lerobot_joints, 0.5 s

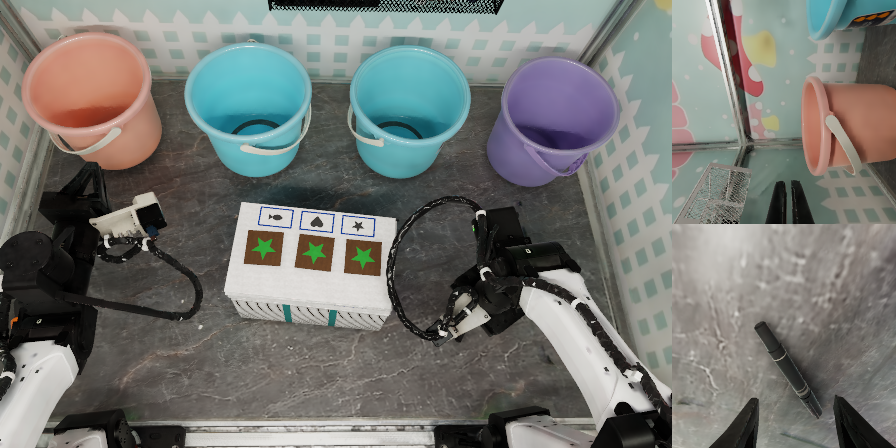R joints 8 77 50 -59 1 -115, 220 -277 69, 7 -3 -100, 83 56 4, 52. L joints 5 62 26 34 6 91, 371 325 240, 100 0 -3, -3 2 -100, 0. Camera 3 -1 873, 42 -4 -91, -1 -100 5
{"right_j1.pos": 8.2, "right_j2.pos": 77.4, "right_j3.pos": 49.8, "right_j4.pos": -59.1, "right_j5.pos": 1.3, "right_j6.pos": -115.5, "right_grip.pos": 56, "left_j1.pos": 5.2, "left_j2.pos": 61.5, "left_j3.pos": 25.8, "left_j4.pos": 34.0, "left_j5.pos": 5.9, "left_j6.pos": 91.3, "left_grip.pos": 0}

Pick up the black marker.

{"right_j1.pos": 8.9, "right_j2.pos": 77.6, "right_j3.pos": 48.7, "right_j4.pos": -60.6, "right_j5.pos": 1.8, "right_j6.pos": -115.8, "right_grip.pos": 56, "left_j1.pos": 5.2, "left_j2.pos": 61.5, "left_j3.pos": 25.8, "left_j4.pos": 34.0, "left_j5.pos": 5.9, "left_j6.pos": 91.3, "left_grip.pos": 0}
